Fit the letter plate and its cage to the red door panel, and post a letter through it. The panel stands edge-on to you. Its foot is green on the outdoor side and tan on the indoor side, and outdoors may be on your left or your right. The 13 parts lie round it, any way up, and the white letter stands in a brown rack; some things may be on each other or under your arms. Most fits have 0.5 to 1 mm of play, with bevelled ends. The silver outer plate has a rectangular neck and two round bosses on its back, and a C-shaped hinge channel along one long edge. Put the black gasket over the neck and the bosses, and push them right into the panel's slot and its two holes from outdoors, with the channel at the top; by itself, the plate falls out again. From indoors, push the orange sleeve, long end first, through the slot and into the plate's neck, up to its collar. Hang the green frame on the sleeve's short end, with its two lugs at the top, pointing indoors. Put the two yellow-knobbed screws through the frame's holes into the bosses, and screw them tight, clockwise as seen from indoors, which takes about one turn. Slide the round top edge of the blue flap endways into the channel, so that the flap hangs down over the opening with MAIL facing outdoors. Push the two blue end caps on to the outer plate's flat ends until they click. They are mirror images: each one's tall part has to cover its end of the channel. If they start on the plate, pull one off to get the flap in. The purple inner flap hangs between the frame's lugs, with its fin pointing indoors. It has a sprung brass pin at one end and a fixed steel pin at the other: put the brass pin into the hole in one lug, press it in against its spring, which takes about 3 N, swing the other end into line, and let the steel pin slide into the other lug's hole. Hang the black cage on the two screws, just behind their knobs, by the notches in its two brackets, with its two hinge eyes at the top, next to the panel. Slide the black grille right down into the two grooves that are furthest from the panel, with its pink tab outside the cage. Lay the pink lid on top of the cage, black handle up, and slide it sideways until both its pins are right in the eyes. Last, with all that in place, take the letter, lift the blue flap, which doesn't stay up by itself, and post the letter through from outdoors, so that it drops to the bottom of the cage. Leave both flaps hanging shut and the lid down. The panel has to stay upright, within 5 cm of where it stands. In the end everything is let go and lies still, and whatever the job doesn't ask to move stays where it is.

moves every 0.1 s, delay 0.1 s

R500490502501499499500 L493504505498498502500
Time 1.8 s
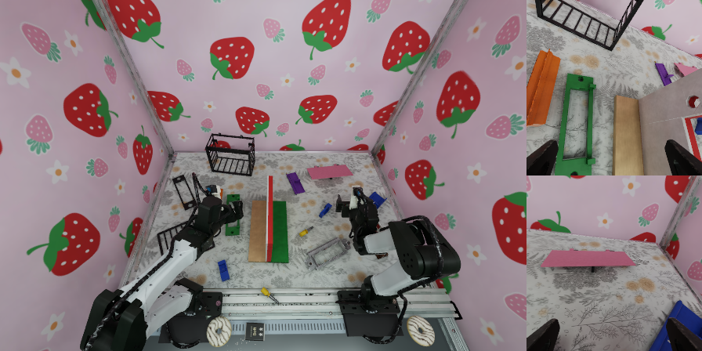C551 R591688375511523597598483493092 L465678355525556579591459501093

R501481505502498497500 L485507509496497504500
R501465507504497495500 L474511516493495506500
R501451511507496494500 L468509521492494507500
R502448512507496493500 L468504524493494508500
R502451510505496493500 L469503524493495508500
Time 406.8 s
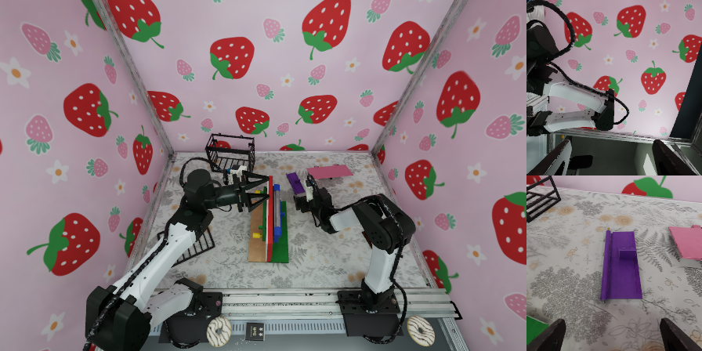C551 R543706387472549583595503530081 L501624338598499522495401515070

R505516513499502497500
R506515511499502498500
R506513508498502498500
R507512506498502498500
R506511506498502498500
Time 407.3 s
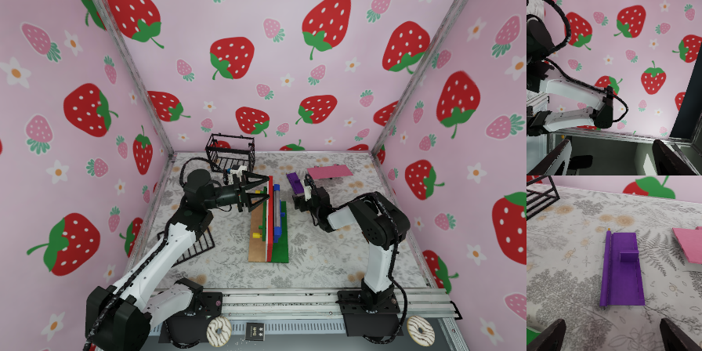C551 R542707389472548583595502531081 L501624338598499522495401515070

R507512505498502498500
R507512505498502498500
R507512505498502498500
R507512505498502498500
R507512505498502498500
R506511504498502498500
R506507503
R505503503
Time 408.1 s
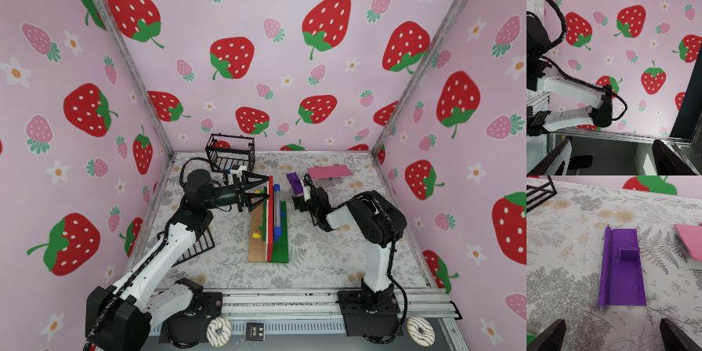C551 R542710390473550583595501530081 L501624338598499522495401515070

R504501502
R504501502
R504502501
R504502501
R504502501
R504502501
R504502501
R503502501
R502502500
R501502500
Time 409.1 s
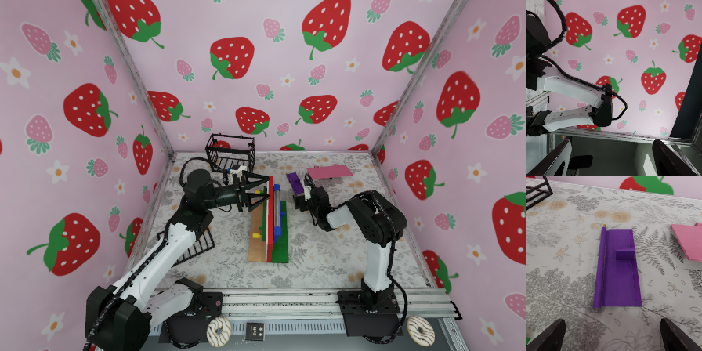C551 R543710390474549583596501529081 L501624338598499522495401515070

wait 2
R500502500
hold
R500504503
R499506507
R499508510
R499508511
R499505507
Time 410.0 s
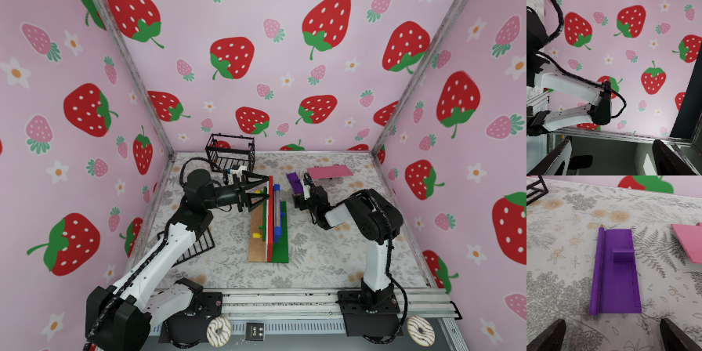C551 R543711393475550583596500528081 L501624338598499522495401515070

R498505506
R497504505
R497505507
R497505507500500501500
R497505507
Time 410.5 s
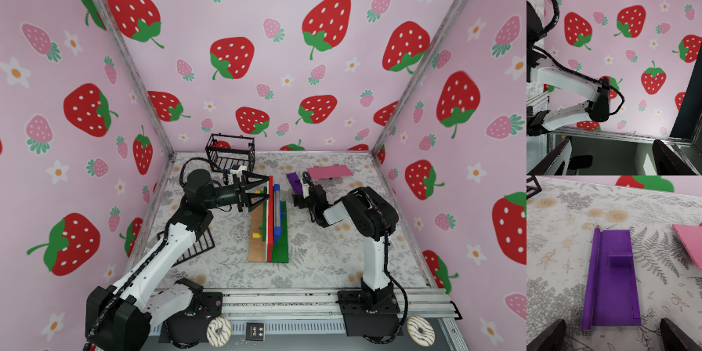C551 R543713396476550583596500528081 L501624338598499522495401515070

R497504507
R497502504
R498502502
R499502499
R499502499
